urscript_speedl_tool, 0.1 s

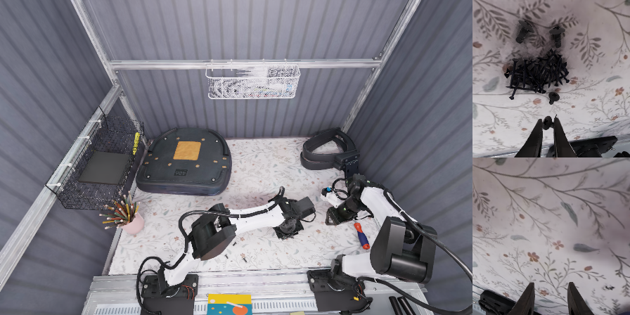R 386 823 338, -22 98 -1, 92 21 34, 33. L 209 834 294, 27 96 3, 92 -27 27, 10. Camera 881, -1 77 64, 100 1 0

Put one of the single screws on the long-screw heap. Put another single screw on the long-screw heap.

speedl(in_tool([0.000, 0.000, 0.000, 0.00, 0.00, 0.00]), a=5) # right
rq_move(160) # right
speedl(in_tool([-0.004, 0.021, -0.088, -0.01, -0.01, 0.03]), a=5) # left
rq_move(190) # left
